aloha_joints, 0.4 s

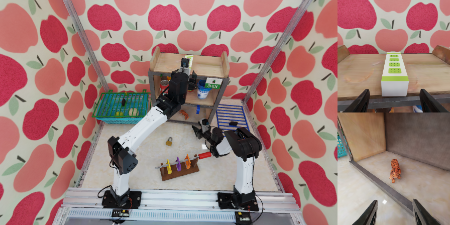R joints 19 123 38 76 -19 -4, 442 -125 57, 81 56 -16, 57 -82 1, 52. L joints -43 111 122 -9 -31 0, 479 -12 463, 98 -20 1, -20 -98 0, 70. Camera -94 55 867, 62 1 -78, 2 -100 0
[-0.747, 1.946, 2.121, -0.159, -0.540, -0.004, 0.75, 0.332, 2.141, 0.660, 1.326, -0.326, -0.067, 0.56]

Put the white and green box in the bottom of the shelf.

[-0.719, 2.030, 2.247, -0.216, -0.512, -0.004, 0.75, 0.334, 2.142, 0.664, 1.283, -0.314, -0.073, 0.56]
